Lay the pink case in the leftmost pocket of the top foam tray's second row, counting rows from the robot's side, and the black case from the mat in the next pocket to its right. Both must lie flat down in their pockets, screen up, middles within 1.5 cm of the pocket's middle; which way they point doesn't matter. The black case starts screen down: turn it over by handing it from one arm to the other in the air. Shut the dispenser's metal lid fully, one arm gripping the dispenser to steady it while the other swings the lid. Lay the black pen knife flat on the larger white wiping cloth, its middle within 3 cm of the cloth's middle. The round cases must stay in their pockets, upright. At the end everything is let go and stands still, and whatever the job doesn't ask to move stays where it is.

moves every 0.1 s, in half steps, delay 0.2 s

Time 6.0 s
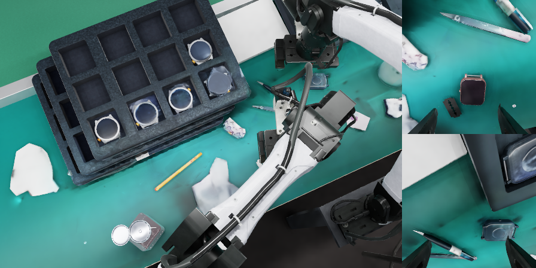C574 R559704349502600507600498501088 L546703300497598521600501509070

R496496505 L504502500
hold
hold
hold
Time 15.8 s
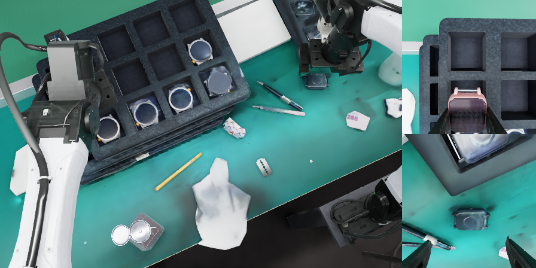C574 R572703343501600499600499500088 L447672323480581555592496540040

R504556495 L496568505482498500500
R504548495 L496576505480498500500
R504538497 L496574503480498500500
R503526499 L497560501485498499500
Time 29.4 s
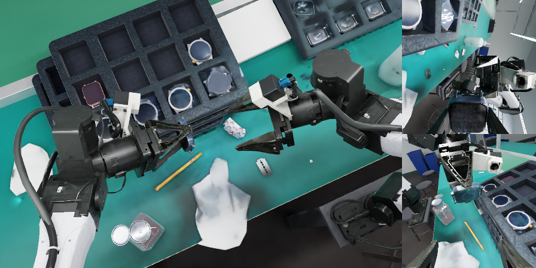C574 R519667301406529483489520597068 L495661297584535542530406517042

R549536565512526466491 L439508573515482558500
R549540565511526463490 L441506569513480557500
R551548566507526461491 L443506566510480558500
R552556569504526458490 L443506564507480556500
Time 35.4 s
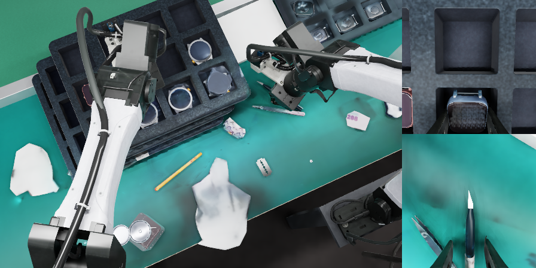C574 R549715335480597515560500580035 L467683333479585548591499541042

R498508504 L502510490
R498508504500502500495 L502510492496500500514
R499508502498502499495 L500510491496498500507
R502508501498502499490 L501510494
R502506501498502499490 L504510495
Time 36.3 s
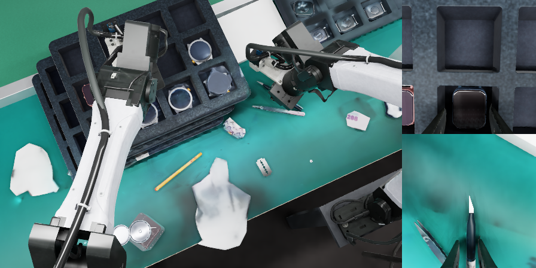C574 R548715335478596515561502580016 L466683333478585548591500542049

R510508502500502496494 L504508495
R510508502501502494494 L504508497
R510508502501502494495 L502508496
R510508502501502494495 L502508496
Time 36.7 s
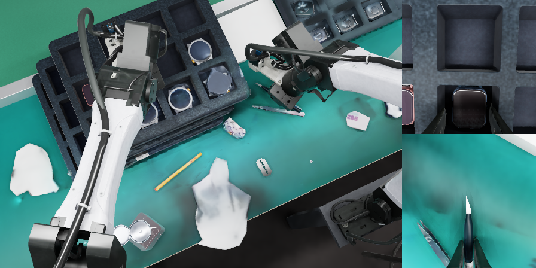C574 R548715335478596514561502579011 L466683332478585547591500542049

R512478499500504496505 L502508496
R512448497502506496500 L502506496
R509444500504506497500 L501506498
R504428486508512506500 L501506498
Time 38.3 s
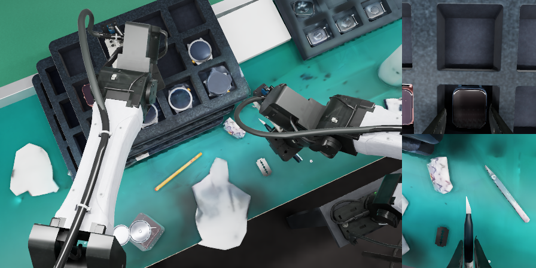C574 R542701300483596521579500561011 L467684332478585548591499542049

R433478455505530509500 L497422474519510498500
R427476459505530509500 L493414468522512501500
R427478457505528509500 L489412466522512501500
R426480454502528510500 L488412468523514502500
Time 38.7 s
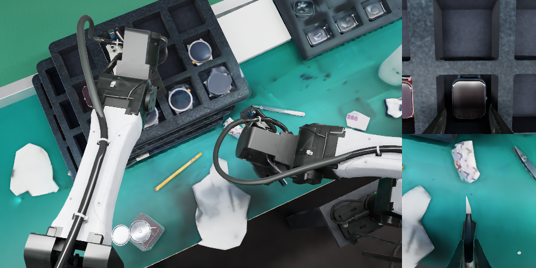C574 R534703291488596523584498554011 L468683328482586549592497539049

R427482453502526510500 L485414471522512504500
R433482451502526510500 L483418474522510504500
R440482454502524510500 L482422483522508504500
R450482461503522508500 L483424490522508504500
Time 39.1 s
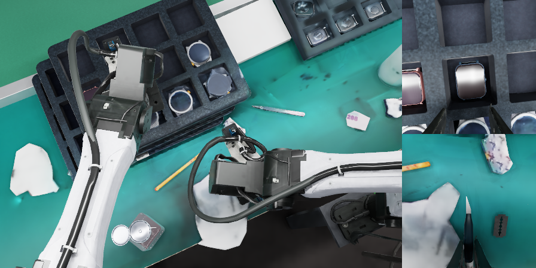C574 R523705281491596525589497546011 L468680320486585552595496531049

R455480468500520509500 L483426494522506504500
R461478475500516509500 L483426499523504502500
R467478480500516509500 L482426496523504502500
R473480483501514507500 L482426496523504502500
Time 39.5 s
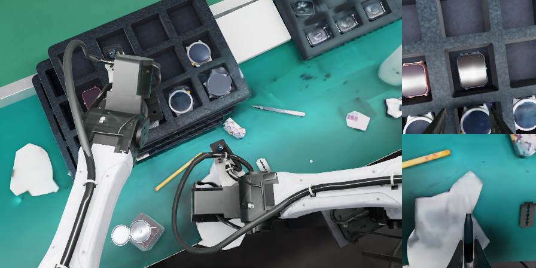C574 R518706275493596526592496539011 L468680318488584553596497528049

R476482484501512507500 L484424497522502504500
R477482487501510507500 L483424499522502504500
R477480487501510507500 L483426499522502501500
R477480487502510505500 L481428498522502501500
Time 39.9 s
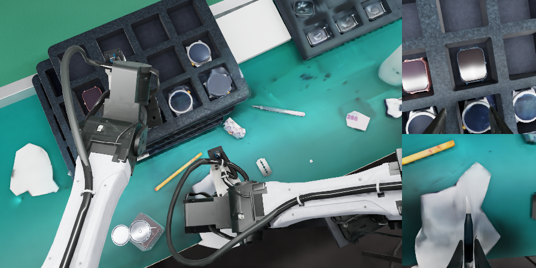C574 R517708272495596526594496534012 L469679316489584554597497525049

R478478490502508505500 L483428499523502502500
R480478495501506507500 L483428503523500502500
R481474498503504508500 L481428507521498503500
R483474499503502508500 L482430509521498503500
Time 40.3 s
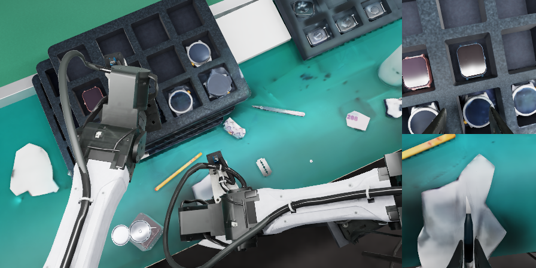C574 R516709270497596526595495530012 L469679314490583555597496523049

R482474500503500508500 L482430509521498503500
R484474501501500507500 L482430509521498503500
R484474501501500507500 L482436509519498502500
R488478501502500505500 L482452509514496502500
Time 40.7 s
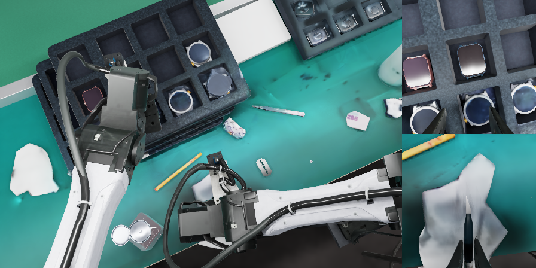C574 R515708270496596526595496530012 L469676314491582557597496522049

R493484501 L484470510510496502500
R496488500 L488486507505496503500
R496490498 L493492506
R498492499 L496494503
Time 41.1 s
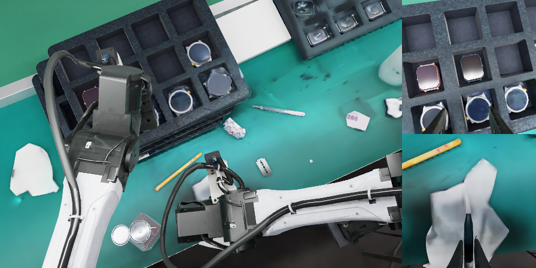C574 R514706270495596527595497530011 L467671315490578561597495523049

R498494499 L499496502
R500494500
R500494500
R500494500
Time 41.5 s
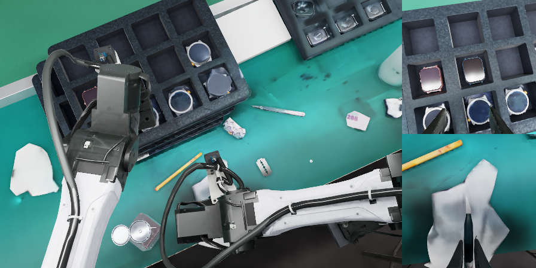C574 R514706270494596527595497530011 L467670315489578562597496523049

R500494500
R498496499
hold
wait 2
R500512500 L491508472504506500500
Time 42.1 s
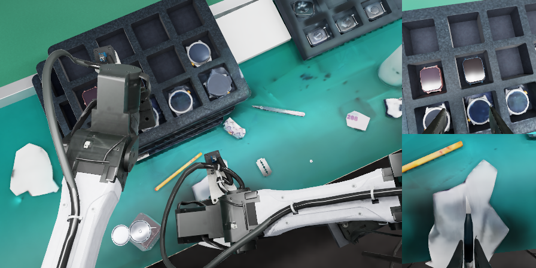C574 R514706270494596527595498530011 L467670315489578562597496523049

R500524500 L482514445509512500500
R504530500 L480524429504516500500
R508536502 L483530423504520502495
R514540502501500494500 L486542423502524501495
R515542501499500493500 L484550413502528501490
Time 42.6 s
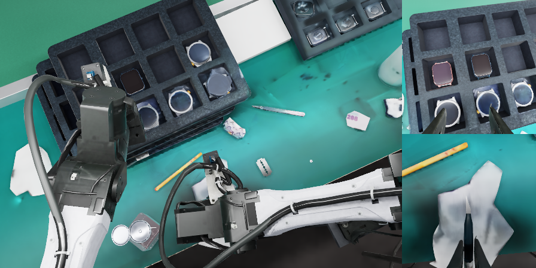C574 R512706270491596527595500530011 L462668308490571570598494520047

R517540501500500491500 L492540437500524500490
R519538502500500491500 L497538437500526500490
R517540501500500491500 L494544433500528500490
R517540501500500491500 L485550418502528501490
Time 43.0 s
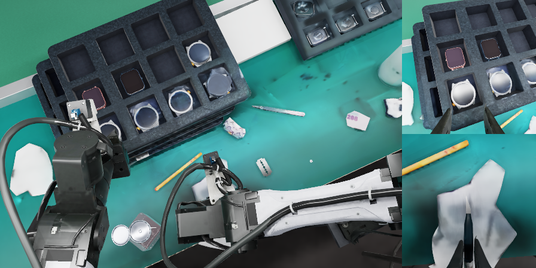C574 R512707270490596527595501530011 L456672295495567574599494512031

R517538501500500491500 L497538441503526499491
R519538502501500489500 L504538440503528499490
R519536502501500489500 L502544435503530499490
R517536501501500489500 L495550420503532499491
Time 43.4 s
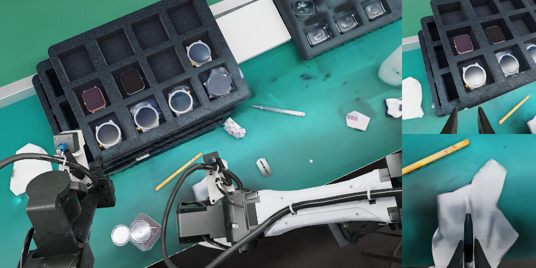C574 R512708270490596527595502530011 L451674284499562578600496505016

R517536501501500489500 L508542440501530498495
R514532502500500491500 L520546439502534496495
R511522501499500493500 L522550431504536495495
R504510500 L519554418506538496500
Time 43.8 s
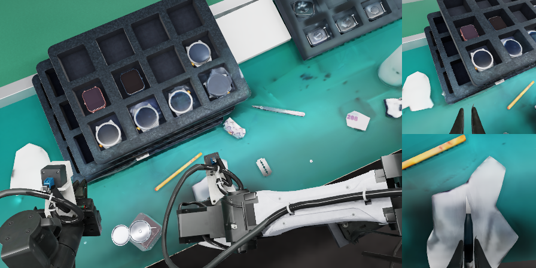C574 R513711270493596527595499530011 L447676275502559581600497499003

L527538442508536497500
L543536447511540496500
L549538439513542495500
L547544427518542495500
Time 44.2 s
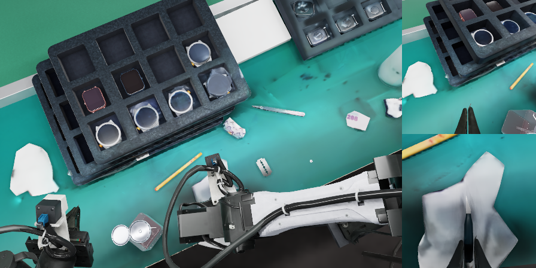C574 R514712270494596527595498530011 L445683261509557582600498491000

L544524454521540499500
L547512465531542506500
L550514459531542506500
R500500500500500500517 L536508475529534509500
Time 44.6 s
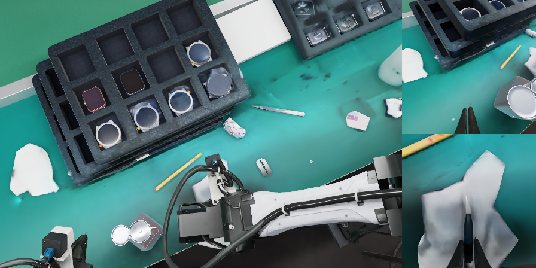C574 R514712270494596527595498530011 L449688250518556581598493483000

R500500500500500500517 L519496498531528519500
R500500500502500501511 L514492507527520517500
L516492508520512505500
L516496508515506496500
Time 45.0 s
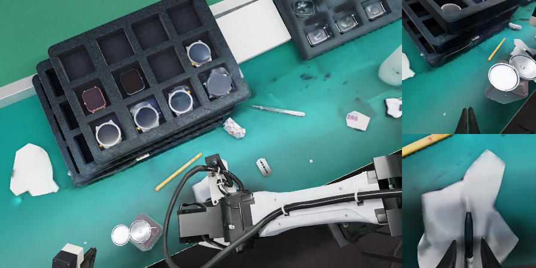C574 R514712270494596527595498530027 L451690247525552582596500471000

L516496508511504492500
R501474498507496503500 L516498508510502487500
R500448491512492508500 L513496506508500488500
R488442483523484517509 L509498504506500492500
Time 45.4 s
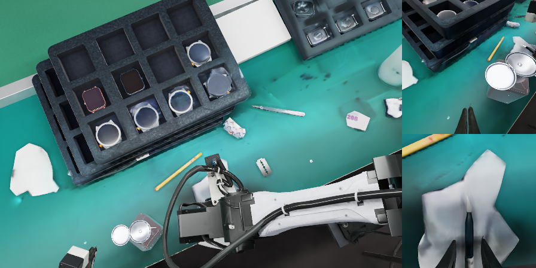C574 R514712270494596528595497530028 L452690247526549583595503469000

R471438477531478528509 L505498503
R460446477537474533517
R457458478542474533513
R458464480545474530519
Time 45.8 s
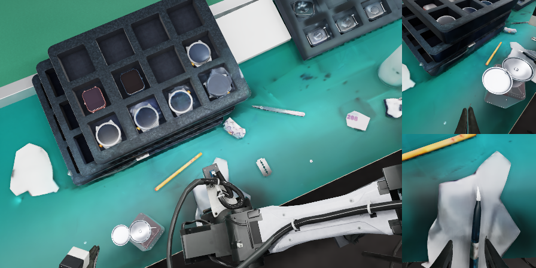C574 R511708265482591536592502540042 L452689248527546585595502469000

R457464480545474530513
R458468480546476528519
R460474481548476525513
R464482483552476522516
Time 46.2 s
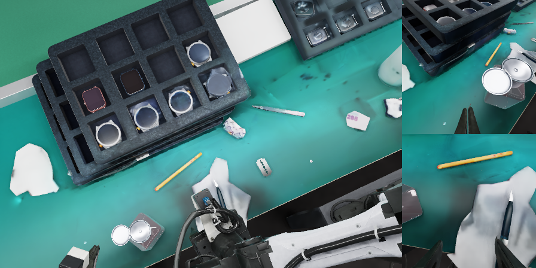C574 R501705258457576548582511555070 L453689248527546585595502469000

R466486482552476520511
R468486483553476518505
R471484482553478518500
R486488493545484508500
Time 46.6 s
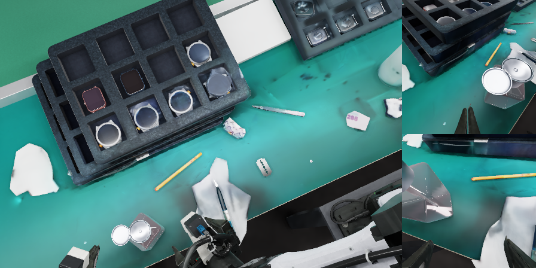C574 R494704253440559554573513567083 L453689248527546585595502469000

R491490496543488503500
R487490494535488505500
R487492490532488506500
R494496490531490499500
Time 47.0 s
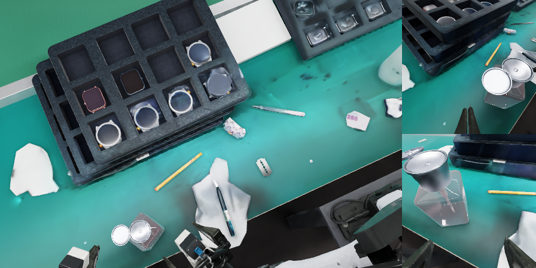C574 R489703250430543557566510574083 L453689248527546585595502469000

R498498495526492497500
R496496494522494499500
R494498493522494501500
R496500489522494499500
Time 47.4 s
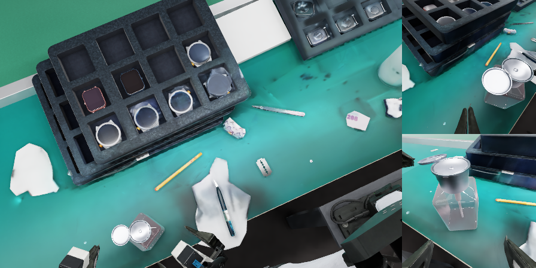C574 R487702248426535557562505578083 L453689248527546585595502469000

R496502489522492499500
R499500493517494497500
R504502497514498493500
R505502498511500494500
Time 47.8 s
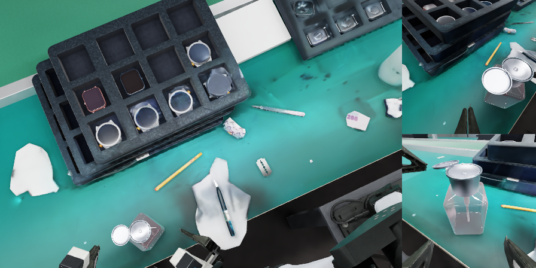C574 R485702247422529556559502581083 L453689248527546585595501469000

R504500497508500497500
R504500497506500496500
R504498497
hold
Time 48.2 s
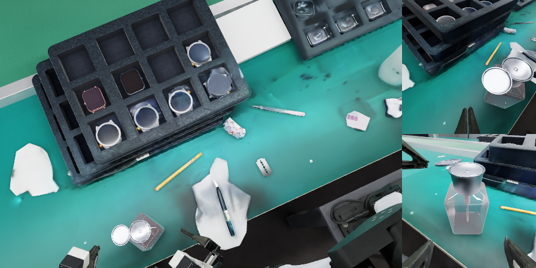C574 R486702247423528557559498581083 L453689248527546585595501469000

hold
hold
hold
hold
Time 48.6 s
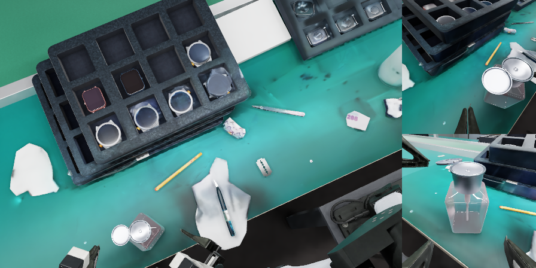C574 R486702247423528557559497581083 L453689248527546585595501469000

hold
R479498512 L505502503500506500500
R460500523499504502500 L510504507500510500500
R445506532 L514506509500514500500
R436508543 L513506510500514500500
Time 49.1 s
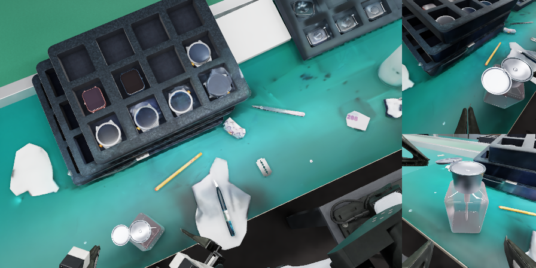C574 R484703247424528558559495580083 L454690248530546583594501465000

R441510541 L515506511498516499500
R447510533 L518508513499518497500
R458506520 L521508512499518497500
R467502513 L521508512499518497500
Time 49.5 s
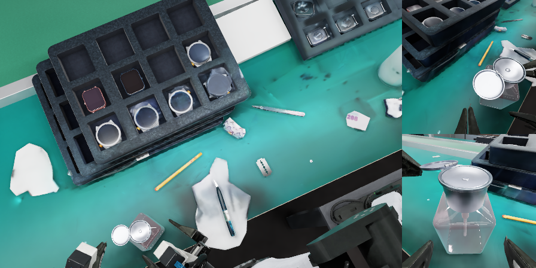C574 R478705253425528560561495579083 L456691250538546580590502457000

R476498509496496503500 L516506512499516497500
R479496508496498505500 L513506510499512497500
R483496508496498505500 L509506509499510497500
R483496508494500504500 L510504507500510500500
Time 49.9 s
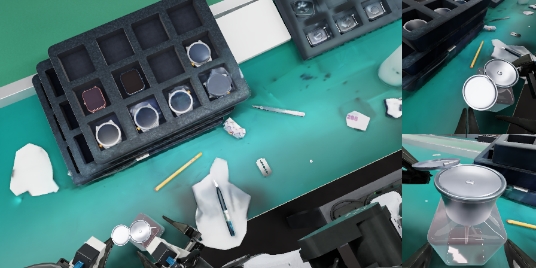C574 R476706254424528559560494580083 L460692251546546576585500448000

R485496508494500504495 L506502505500506500500
R485496508494500504495 L502500505
R488498507496500503492
R492500503497500501492
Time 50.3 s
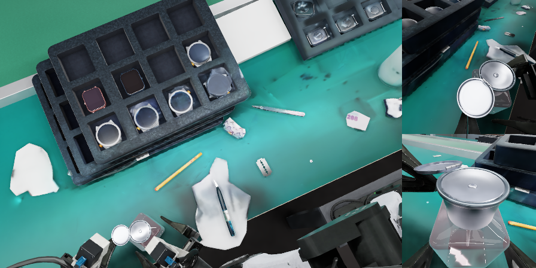C574 R475705254424528559560495580079 L461693252550546573583498445000

R496500500497500501492
R498498499499500502492
R500500500499500502492
R499500502500500500492
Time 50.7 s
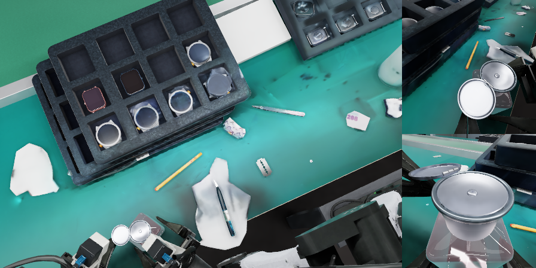C574 R473705255424528558560496580066 L461693252550546573583498445000

R502502501500500500492
R502500501500500500492
R500502500500500500492
R500502500500500500495
